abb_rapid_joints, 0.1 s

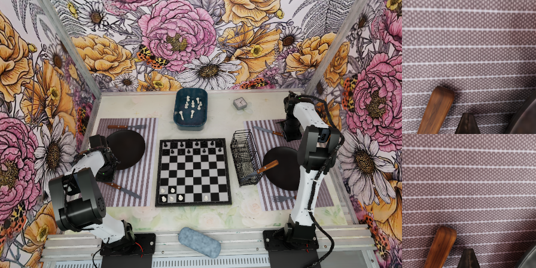R joints -8 134 109 -69 12 79, 428 -398 20, -9 -20 -98, -99 -5 10, 0. L joints 18 94 51 -38 -10 -70, 273 425 17, 9 21 -97, 100 -2 9, 0. Camera -92 38 927, 53 -2 -85, -3 -100 0
T_ROB_R: MoveAbsJ [-7.8,133.9,109.2,-68.7,11.9,79.4], vmax, fine, tool0;
T_ROB_R: g_MoveTo 0.0;
T_ROB_L: MoveAbsJ [17.9,94.5,51.0,-37.7,-10.0,-70.3], vmax, fine, tool0;
T_ROB_L: g_MoveTo 0.0;

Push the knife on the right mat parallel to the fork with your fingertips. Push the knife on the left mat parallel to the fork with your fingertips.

T_ROB_L: MoveAbsJ [18.0,94.3,51.3,-38.4,-10.1,-70.4], vmax, fine, tool0;
